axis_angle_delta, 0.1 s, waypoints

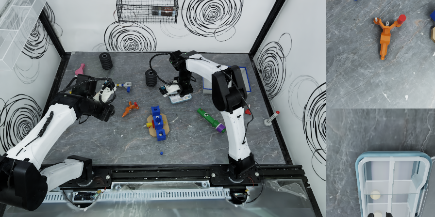R 398 -112 48, 1 0 -100, 96 27 1, 13. L 245 222 152, 44 -25 -87, -50 -86 -1, 50. Camera -196 20 860, 53 -4 -85, -3 -100 3

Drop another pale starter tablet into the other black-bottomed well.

right position: -0.4 0.0 -2.1; rotation: -0.08 0.80 0.59 0.8; gripper: 1.3
left position: 0.0 0.0 -0.1; rotation: -0.54 0.30 -0.79 0.5; gripper: 5.1
